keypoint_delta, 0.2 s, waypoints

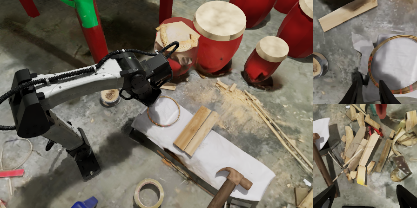R 290 485 -241, 40 87 27, 54 1 -84, 94. L -35 650 347, 12 97 20, 84 1 -55, 32. Camera 797, -1 89 45, 100 1 0

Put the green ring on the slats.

L502520501500498505507499499
